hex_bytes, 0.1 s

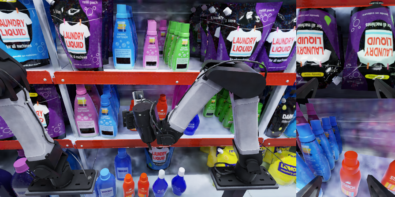R -54 369 548, -33 11 94, 94 3 33, 78. L -562 293 418, -1 56 83, -100 0 -1, 92. Camera 519, 1 49 87, 100 -1 0

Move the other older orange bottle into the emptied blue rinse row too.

80080080080080080026D800800800800800800000
